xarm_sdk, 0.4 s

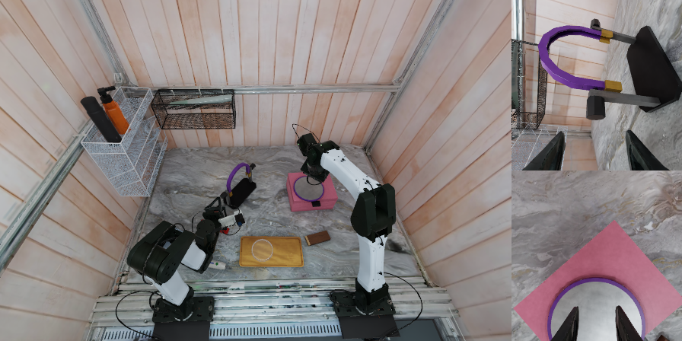R 456 -207 152, 34 -26 -90, -62 -78 0, 34. L 346 194 114, 98 -16 -14, -17 -22 -96, 57. Camera -115 59 895, 63 -1 -78, -3 -100 -1
right.set_servo_cartesian([455.6, -207.4, 152.0, -179.8, -25.4, -38.5])
right.set_gripper_position(315)
left.set_servo_cartesian([346.5, 194.4, 114.5, -98.4, -14.2, -97.2])
left.set_gripper_position(525)

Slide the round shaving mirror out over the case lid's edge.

right.set_servo_cartesian([476.2, -217.4, 140.3, -180.3, -25.0, -35.8])
right.set_gripper_position(306)
left.set_servo_cartesian([346.4, 194.4, 114.3, -98.4, -14.4, -97.2])
left.set_gripper_position(516)
